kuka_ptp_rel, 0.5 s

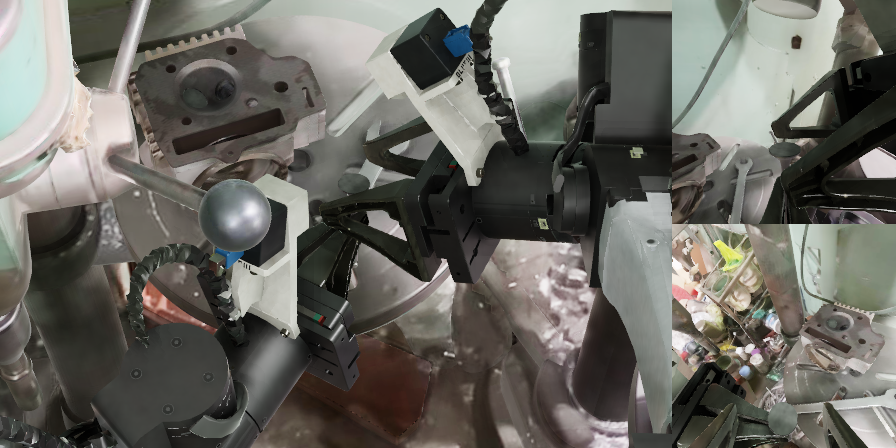R joints -3 89 62 -28 -60 -36, 359 -108 650, 33 85 -41, 87 -44 -23, 60. L joints -50 111 39 73 -16 -9, 349 -100 615, 83 -55 3, -55 -82 16, 4. Camera -115 -89 1386, 52 0 -86, -2 -100 -1

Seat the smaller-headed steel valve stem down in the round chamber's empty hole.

R: PTP_REL {A1 0.00, A2 0.00, A3 -0.38, A4 0.00, A5 0.00, A6 0.00}
R: GRIP(56.4)
L: GRIP(0.0)
